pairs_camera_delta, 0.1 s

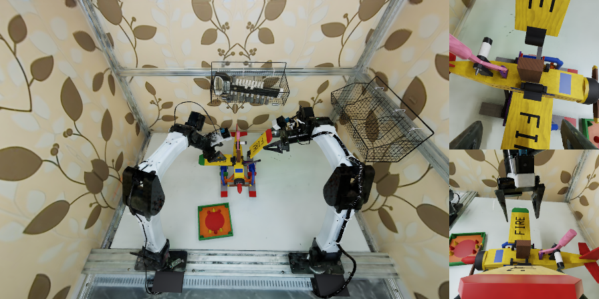R 170 -35 772, -95 17 27, 3 -81 59, 62. L -11 9 830, 70 31 65, 19 79 -59, 75. Camera 871, -2 -64 -77

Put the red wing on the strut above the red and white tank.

R: position x=-5 y=+5 z=+5 rotation rx=-3.3 ry=-3.3 rz=+1.5 grip=-41 | L: position x=+4 y=+16 z=-3 rotation rx=-3.0 ry=+2.1 rz=+0.9 grip=-1
